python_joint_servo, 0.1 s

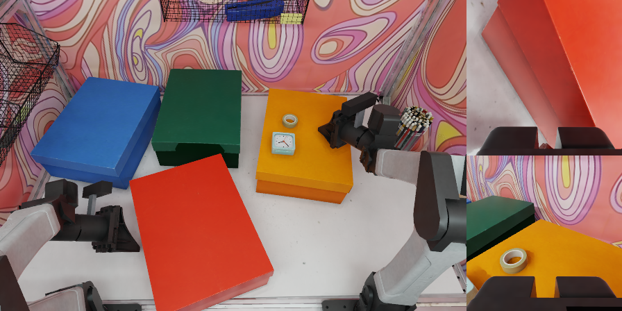R joints -6 99 50 29 -36 -9, 463 -264 126, 82 50 -28, 50 -86 -6, 0. L joints 15 68 29 -46 45 19, 149 233 56, 24 -66 -71, -20 -75 63, 0. Camera -110 3 768, 60 -1 -80, -2 -100 1
right.servo_j([-0.113, 1.736, 0.877, 0.501, -0.630, -0.158])
right.gripper.move(0.000)
left.servo_j([0.269, 1.180, 0.501, -0.803, 0.777, 0.333])
left.gripper.move(0.000)

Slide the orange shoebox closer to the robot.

right.servo_j([-0.125, 1.680, 0.739, 0.469, -0.658, -0.147])
